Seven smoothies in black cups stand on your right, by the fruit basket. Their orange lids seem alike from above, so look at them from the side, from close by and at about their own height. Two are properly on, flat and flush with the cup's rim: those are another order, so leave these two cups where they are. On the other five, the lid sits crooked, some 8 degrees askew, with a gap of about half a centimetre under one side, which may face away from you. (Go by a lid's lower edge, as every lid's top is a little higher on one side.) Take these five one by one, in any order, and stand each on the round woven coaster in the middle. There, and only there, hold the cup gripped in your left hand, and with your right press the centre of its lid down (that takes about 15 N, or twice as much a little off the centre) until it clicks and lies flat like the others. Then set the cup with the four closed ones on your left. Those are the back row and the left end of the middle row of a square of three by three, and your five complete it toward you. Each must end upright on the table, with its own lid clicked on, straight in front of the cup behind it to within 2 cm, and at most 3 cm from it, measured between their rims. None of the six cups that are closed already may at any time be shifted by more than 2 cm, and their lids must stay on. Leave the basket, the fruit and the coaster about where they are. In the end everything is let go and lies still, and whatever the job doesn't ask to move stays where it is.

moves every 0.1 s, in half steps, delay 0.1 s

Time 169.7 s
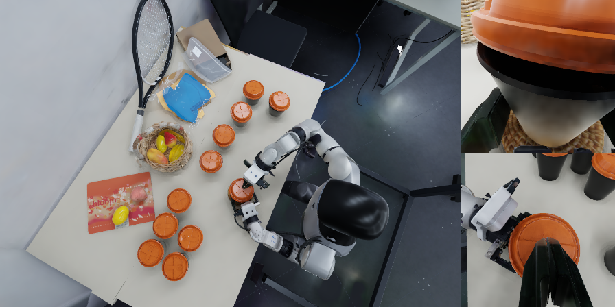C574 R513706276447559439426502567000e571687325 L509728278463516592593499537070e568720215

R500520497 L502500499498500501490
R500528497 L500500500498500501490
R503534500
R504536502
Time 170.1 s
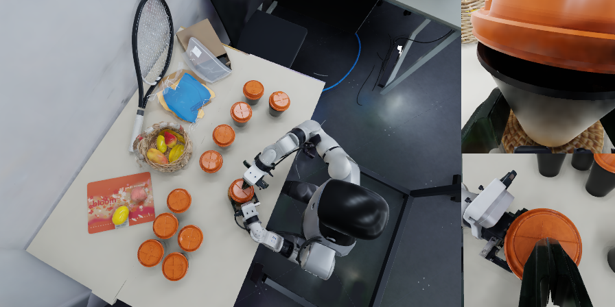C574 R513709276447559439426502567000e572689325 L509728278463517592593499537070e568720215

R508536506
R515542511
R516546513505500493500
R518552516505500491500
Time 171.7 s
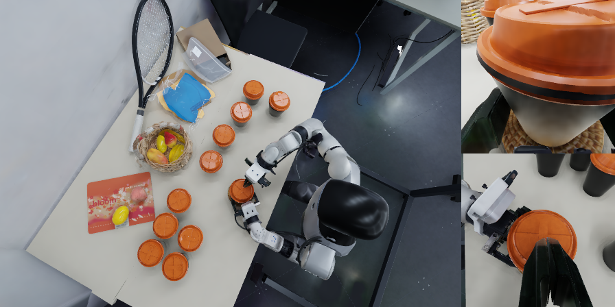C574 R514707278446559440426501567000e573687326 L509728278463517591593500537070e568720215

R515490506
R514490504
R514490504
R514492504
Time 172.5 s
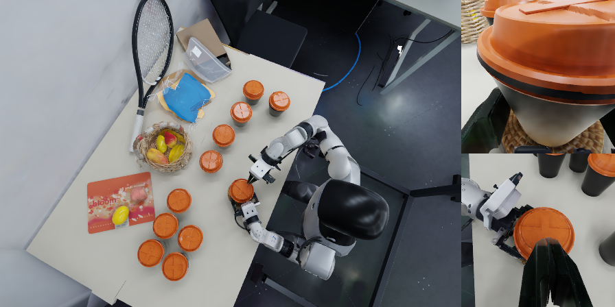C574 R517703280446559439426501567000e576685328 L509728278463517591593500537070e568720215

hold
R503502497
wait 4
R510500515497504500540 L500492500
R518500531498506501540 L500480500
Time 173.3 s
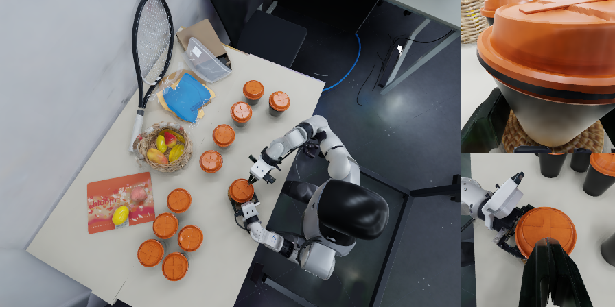C574 R518704280447559439426502567005e577685328 L509728278463517591593500537070e568720215

R517502546495516507540 L486474493500494500490
R509502548493522511540 L473472486501490502490
R496508548492530515538 L453484474500482500490
R484510550494536518523 L436492464500474500490
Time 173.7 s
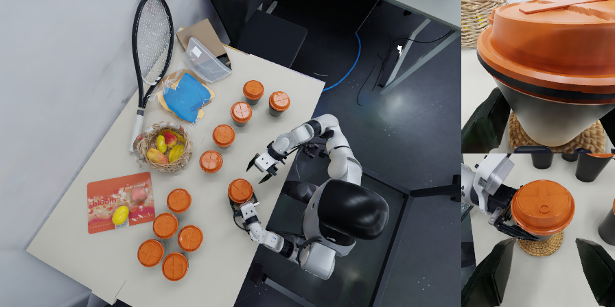C574 R522707287441557443433505574066e587686329 L507724277460517590592500540070e567720216

R480512548495538519508 L426498458500468500490
R479512546497536518500 L422504456502466499490
R484506534499526514500 L443504467502474499490
R484510537499528514500 L445504468502476499490
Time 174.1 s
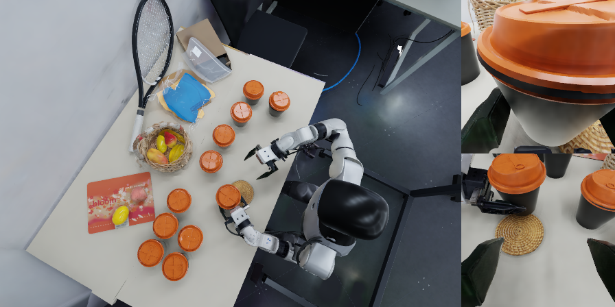C574 R520710295426549455450504587081e595691327 L495724270445518582583501555070e564721218

R485518541499532514500 L442500468502476499490
R484522550498538517500 L436498464503474500490
R484522553500540518500 L441502463503474497490
R484522553500540518500 L447504468502478499490
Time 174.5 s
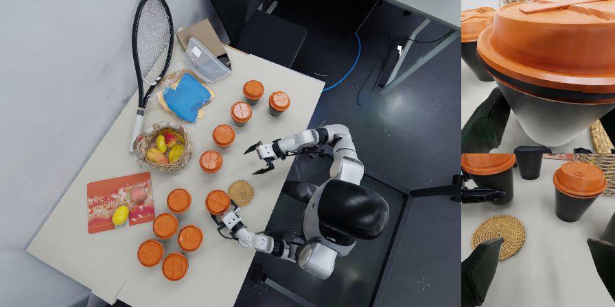C574 R518714302415543470468504595081e600696324 L485724265434517573574501567070e560721220

R484524553501540517500 L451500473502480499490
R486526548503538516500 L458500475502482499490
R489530546503538516500 L461500475501482502490
R489528543504536515500 L466504479500486500490
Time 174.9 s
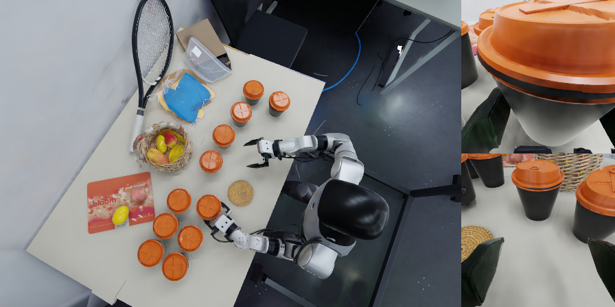C574 R515719311406534492493503600081e603703318 L477725261426518565566500575070e556721221

R491526539503534513500 L469504482501488502490
R491522533505528512500 L477506488501492502490
R493522526505526512500 L485512492500494503490
R496514514505514506500 L492506496
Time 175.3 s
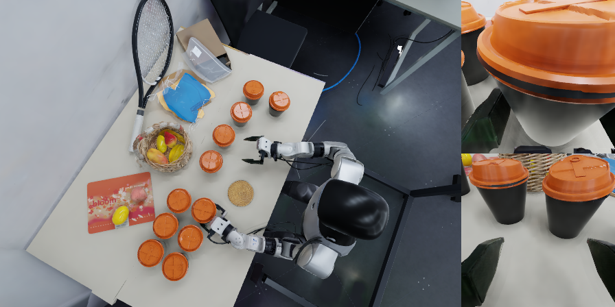C574 R514723318404526513514502599081e603708312 L473727258422518560561499579070e555720222

R498512510504512505500 L496504498
R496512508504510505500 L496504498
R495510504504510505500 L496504498
R496508501504508505500 L496504498
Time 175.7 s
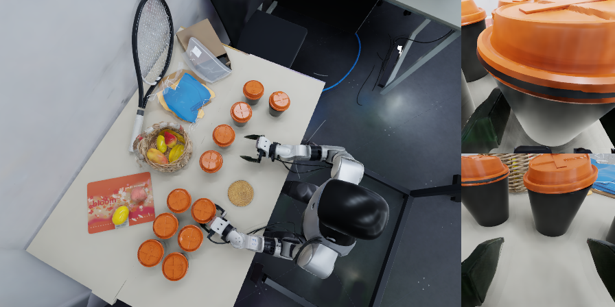C574 R513726322406523523524502597081e602710309 L472729258422518560561500579070e554720222

R496504501504506505500 L496500498
R494504499504506505500 L496500498
R493504501505506506500
R493504501505508506500
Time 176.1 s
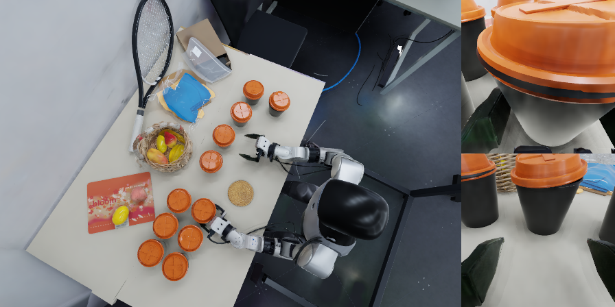C574 R513728325407521529530501595081e601711307 L472730258422517560561500579070e554720222

R493502498504504505500
R495498491
R497496487
R496494485
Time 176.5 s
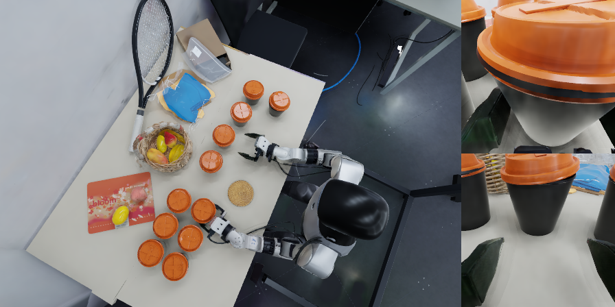C574 R513729326408520534535501594081e600712306 L472730258422517560561500579070e554720222

R496496485
R496496485
R497494487
R498496491
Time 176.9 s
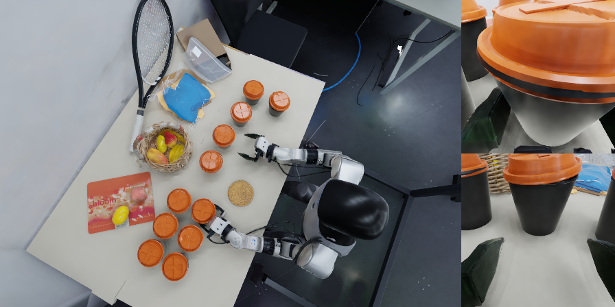C574 R512728325408519533534500594081e600712306 L472730258422517560561500580070e554720222

R499498496
hold
hold
hold
R479508509 L501500502500500500514
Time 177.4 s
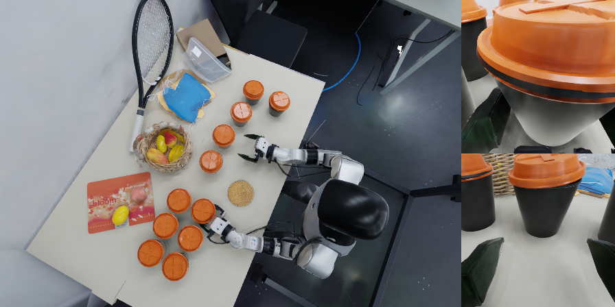C574 R512728325407518532533500594081e599712306 L472730258422517560561500580070e554720222

R457514517 L501502502500500500513
R438518526 L506500498500500500509
R433520530 L509498495
R436516530 L517496489
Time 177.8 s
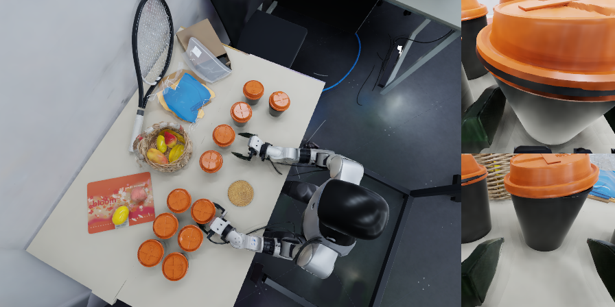C574 R504729327407517532532500595081e592713307 L472730257421518559560500580081e555720222

R442514530 L523496486
R454508526 L531496482
R460506523 L533492480
R472504516 L533490480
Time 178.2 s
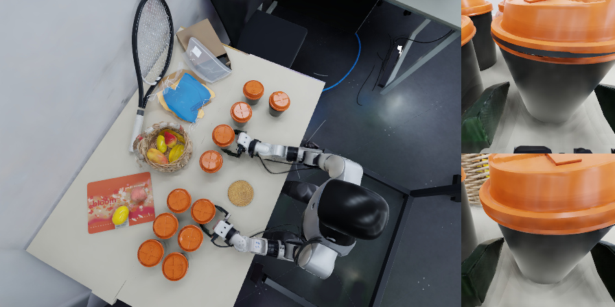C574 R494730331407518532532500595081e581712307 L476730254421519559560501580081e559721220

R477502514 L530488480
R489498509 L528490484
R492496506 L526488484
R497492503500500503478 L524490485
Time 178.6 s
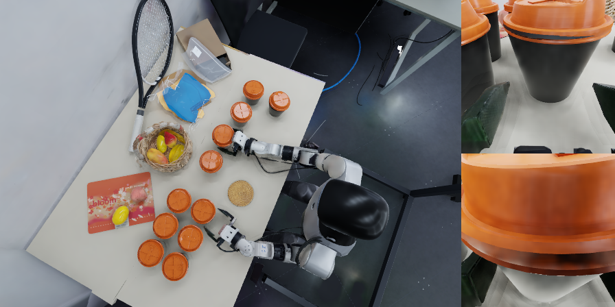C574 R491732332407519532533500594081e576710307 L481729250421518559560501580081e564721218

R498492501500502503478 L523490486
R500490500500500503487 L521490488
R502492499500500503491 L519490489
R500490500500500500491 L518492490
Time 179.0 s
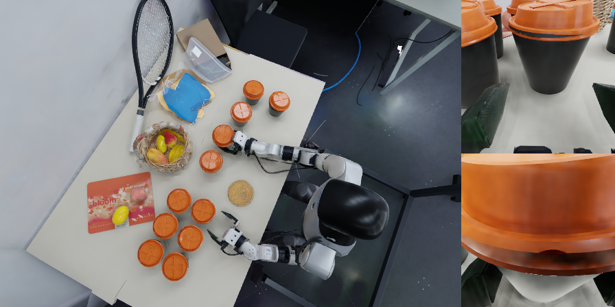C574 R491731332407519532533500595068e577710307 L484728248421518559560501580081e567720217

R500484503500502500491 L518492490
R497480503 L514494491
R498478501 L510496494
R498478501 L507498496
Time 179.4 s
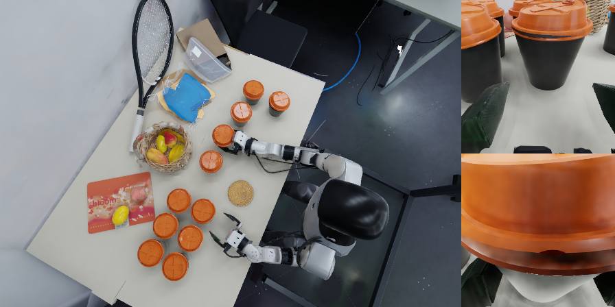C574 R491730332407519532533499595068e577710308 L487727246421518559560501580081e569720216

R498476504 L507498496
R498478504 L507498496
R498482504 L507498496
R498486504 L506500498
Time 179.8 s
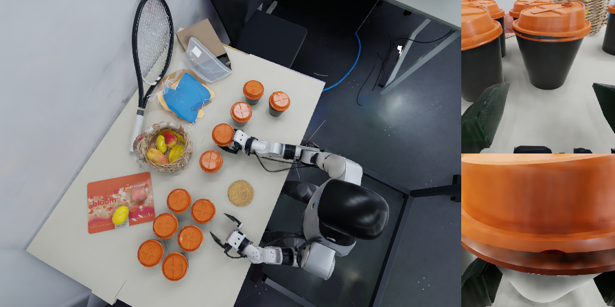C574 R491727332407519532533499595068e578710309 L487727246421517559560501580081e570720216

R498492504 L506500498
R499492506 L504502499
R498492504 L504502499
R498492504
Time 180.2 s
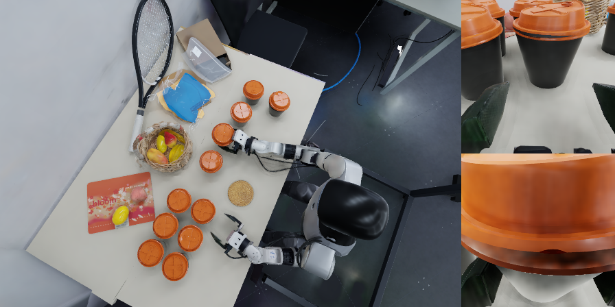C574 R491726332407519532533499595068e578710309 L487727246421517559560501580081e570720216

R498496504
R500494503
R498496501
R497496500
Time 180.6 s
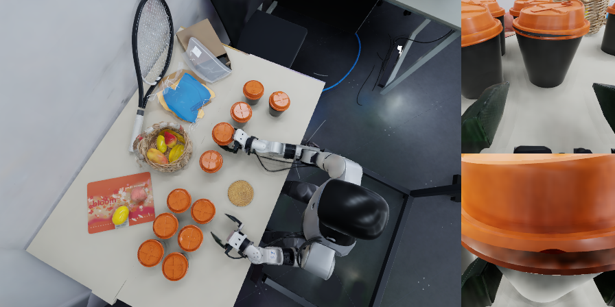C574 R491726333408519533533500594068e578710309 L488727246421517559560500580081e571720216

hold
hold
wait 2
R513498484500492500490 L504498502500502500500
R525494471500486500490 L508498504500504500500
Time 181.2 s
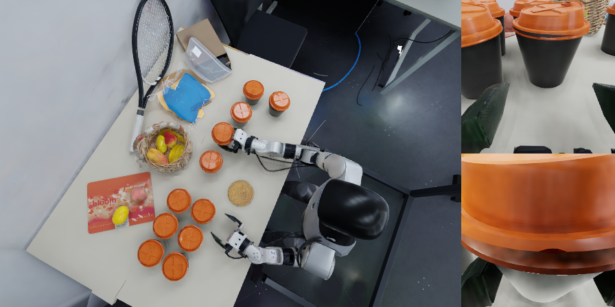C574 R491725333407519533533500594068e579710309 L488727246422517560560500580081e571720216

R540492448500478500490 L512498505500506500500
R544490432500472500490 L514500507500508500500
R532492442498478501490 L509498505500506500500
R530490439500476503490 L509498505500508500500
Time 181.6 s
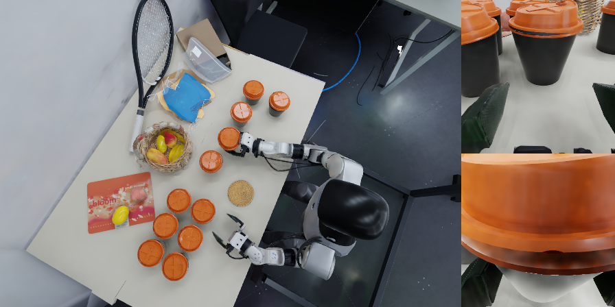C574 R497724326404519522523500597068e587711310 L490727246423517561562500578081e572720215

R533496431498474501490 L511498507500508500500
R541498421500470500490 L512500505500508500500
R533498415500470500490 L514498507500508500500
R528502412499470498490 L515496508498510501500
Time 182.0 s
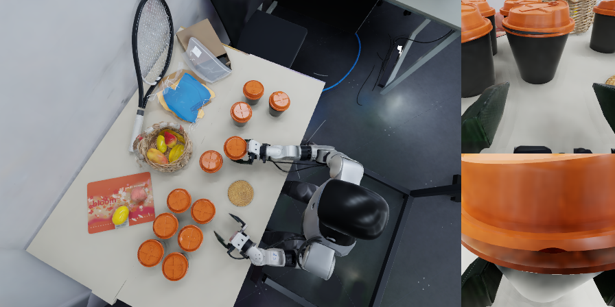C574 R503723315402518508508500600068e593711310 L491727246425517564565499576081e573719214

R527506410499470498490 L515496508498510501500
R521508438500478497490 L511498507498508501500
R517508436502478499490 L514498507500508500500
R515508428502476499490 L515498508500510500500
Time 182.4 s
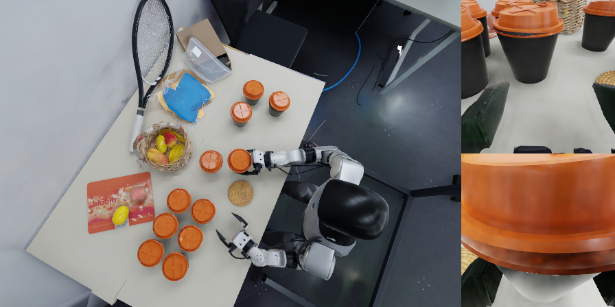C574 R506723302402518493493502600068e597711309 L494726248429517568569500573081e573719213

R518512412502472499490 L518498509500512500500
R513510434502480499490 L512498505498508501500
R512510433500480497490 L515498506500508500500
R511508426499478498490 L518498509500510500500
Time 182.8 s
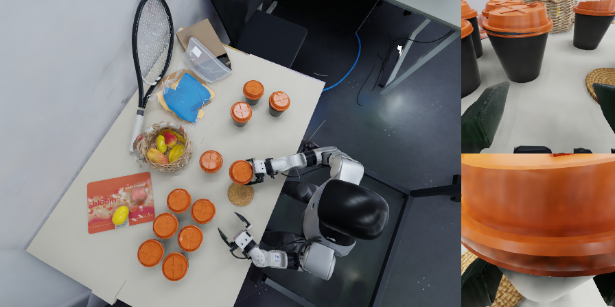C574 R508723290404518480480501598068e596711309 L496726249432517571572500569081e574719212

R510508421499478498490 L518498509500512500500
R511508423502478499490 L520498509498514501500
R510510424502480499490 L523498509498514501500
R509512435502482499490 L526498509500514500500
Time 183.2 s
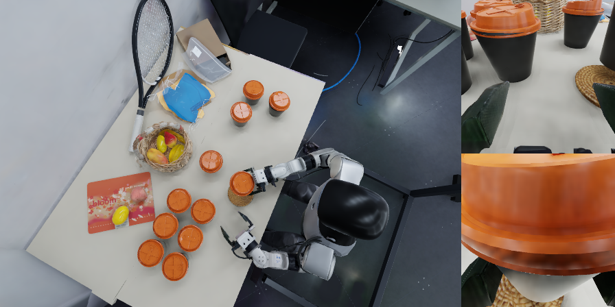C574 R508724279407517469468501595068e595712307 L499726250437517576577500564081e575718211

R507516450500488497490 L525496511501514502500
R507522474500492497490 L525496511501514502500
R507524489 L522498510498514501500
R506522498 L520498509498514501500
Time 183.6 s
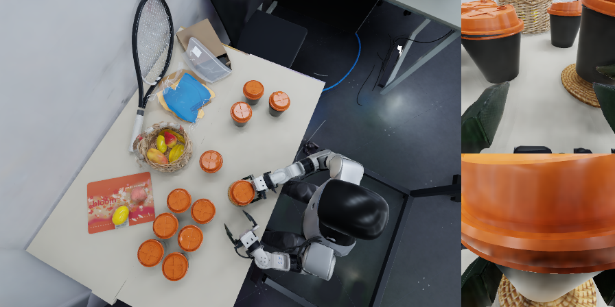C574 R509726272409518463462501593068e593713306 L504725252443517580581500558081e576717210

R506520501 L520498509500514500500
R507520499 L522500508500512500500
R507518496 L521500506500510500500
R508516494500500497514 L518498506500510500500
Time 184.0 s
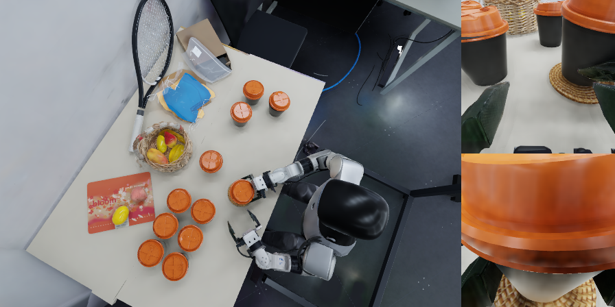C574 R508728273409517462462500592068e593713305 L507725253449516584586500552081e577717208

R508512494500500497514 L516498507500510500500
R517508496500498497510 L516500507499510498500
R527508501 L518500506499510498500
R545504510 L517500504499510498500
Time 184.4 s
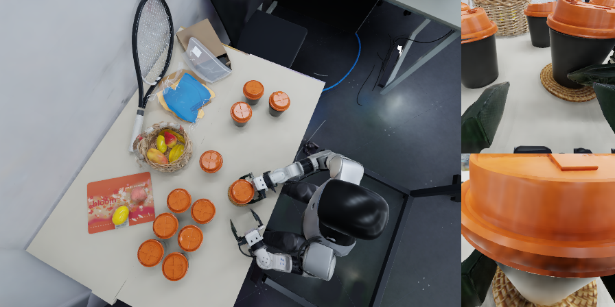C574 R509729273409518462462500592081e595713306 L510724254454516587588500547081e578716208

R557498515 L514502504500508500500
R563480526501494494500 L514502504500508500500
R563462528501486489500 L514502504500508500500
R543468517501488489500 L510504502
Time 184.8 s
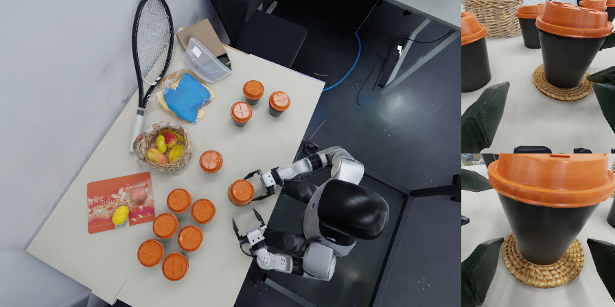C574 R519728278410521461459499591081e602710309 L512724255458516589590500543081e578716207

R525466508502484483500e507472530 L508504501499504498500
R512462508505480478500e485470538 L510504502499506498500
R507456512513474471500 L511502504499506498500
R504456507513472471500 L511502504499506498500
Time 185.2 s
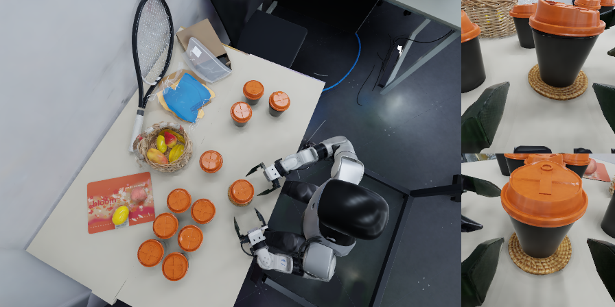C574 R522720281417530452450499586081e602703317 L514724256461516591592500540081e578716206

R498458501514472470500 L511502501499506498500
R498464501514476470500 L511502501499506498500
R501480502508484475500 L508502501
R503490503506490479500 L507502502
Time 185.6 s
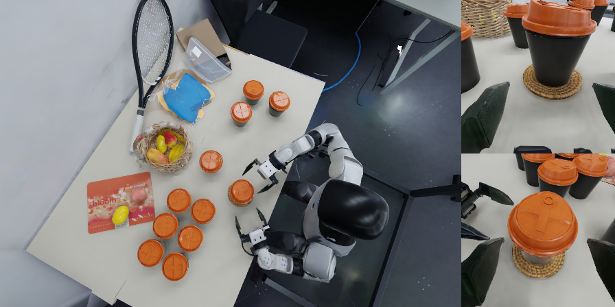C574 R520709280431544442435498576081e590695326 L515724256463516592593500537081e578716206

R495490504506492482500 L506502501
R493484504508490485500 L506502501499504498500
R494490505507492484500 L504502502
R499502506504498486500
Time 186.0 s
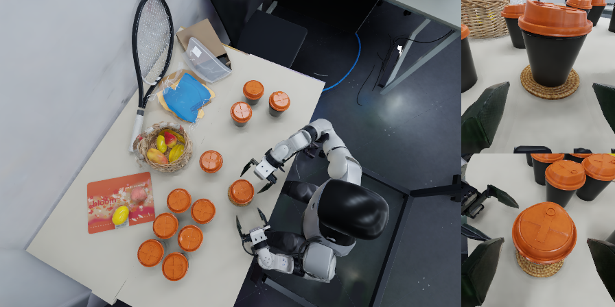C574 R518705279439551439429499570081e582690327 L516724257465516592593500536081e579715206

R498502507504500489500
R497500505502498490500 L503502500
R493492504504496492500 L503502500500502500500
R494494502502496490500 L504500502
